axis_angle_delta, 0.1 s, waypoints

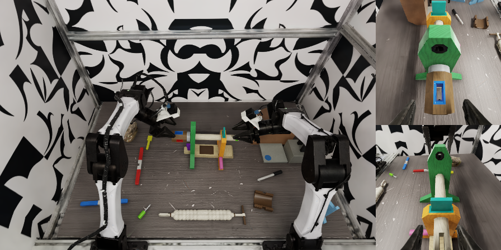R 406 -135 177, 4 94 -33, 100 -5 -1, 42. L 420 123 183, -3 -77 -64, -100 4 0, 60. Camera -126 59 882, 63 0 -78, 0 -100 0

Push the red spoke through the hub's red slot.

right position: 0.3 -0.2 1.4; rotation: 0.96 -0.27 0.05 3.6; gripper: 4.2
left position: 0.0 0.0 0.0; rotation: 0.24 0.43 -0.87 0.4; gripper: 6.0
